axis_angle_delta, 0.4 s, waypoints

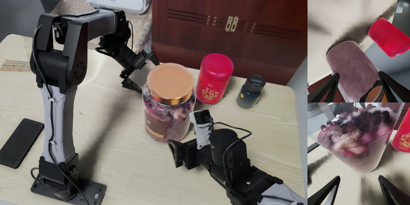R 196 -38 91, 60 63 -49, 63 -75 -20, 90. L 352 99 122, -20 -81 -55, 59 -55 59, 92. Camera -125 -28 700, 56 14 -82, 25 -97 0

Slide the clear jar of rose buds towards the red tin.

right position: 0.5 1.1 0.9; rotation: 0.21 -0.38 -0.90 17.2; gripper: 9.0
left position: 0.5 -0.9 -0.2; rotation: -0.02 -0.41 -0.91 8.2
